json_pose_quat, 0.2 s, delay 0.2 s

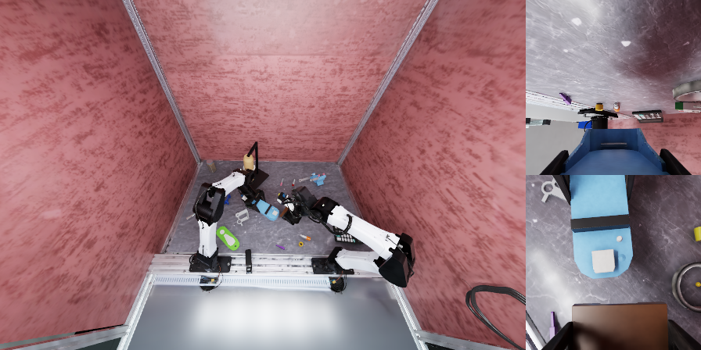R 211 -78 168, 30 43 -85, 82 -57 1, 67. L 278 57 107, -36 -61 -71, 86 -50 0, 68. Camera -130 52 873, 64 0 -77, 1 -100 1
{"right": {"position": [0.211, -0.078, 0.168], "rotation": [0.123, -0.851, -0.449, -0.241], "gripper": 0.067}, "left": {"position": [0.278, 0.057, 0.107], "rotation": [0.191, 0.801, 0.460, -0.333], "gripper": 0.068}}

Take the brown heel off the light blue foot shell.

{"right": {"position": [0.219, -0.112, 0.097], "rotation": [0.091, -0.906, -0.337, -0.240], "gripper": 0.026}, "left": {"gripper": 0.027}}
